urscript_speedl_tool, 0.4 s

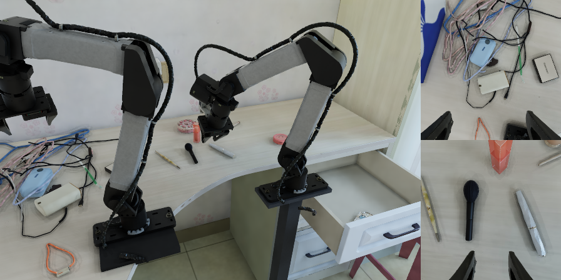R -4 521 902, -24 90 37, 91 8 41, 38. L -424 342 657, -26 87 41, 83 -1 55, 81. Camera 605, 0 50 86, 100 0 0

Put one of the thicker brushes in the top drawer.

speedl(in_tool([0.003, -0.027, 0.064, -0.03, -0.05, -0.04]), a=5) # right
rq_move(156) # right
speedl(in_tool([0.000, 0.000, 0.000, 0.00, 0.00, 0.00]), a=5) # left
rq_move(30) # left
